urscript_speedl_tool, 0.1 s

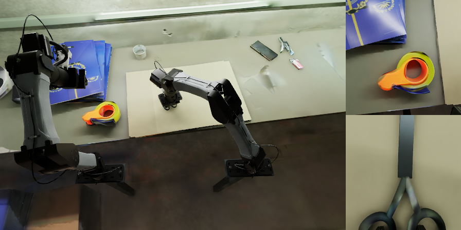R -11 877 522, -3 99 12, 91 -2 41, 29. L -369 599 449, -1 90 44, 100 -1 4, 92. Camera 902, 0 89 46, 100 0 0

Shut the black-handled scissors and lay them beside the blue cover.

speedl(in_tool([-0.006, -0.008, -0.001, 0.00, 0.00, 0.00]), a=5) # right
rq_move(144) # right
speedl(in_tool([0.000, 0.000, 0.000, 0.00, 0.00, 0.00]), a=5) # left
rq_move(0) # left
